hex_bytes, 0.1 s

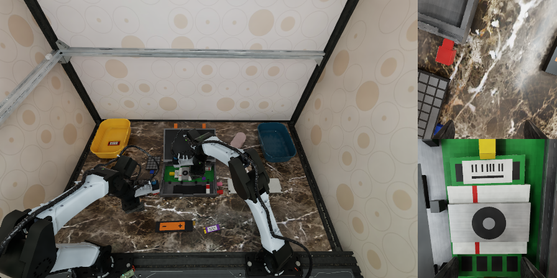R -53 844 505, -26 97 0, 0 0 100, 59. L -259 799 338, 23 97 9, 36 0 -93, 63. Camera 875, 2 76 65, 100 -2 0

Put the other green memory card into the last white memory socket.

7EE7FB8147FB87E7FA6C8800800800800800800548
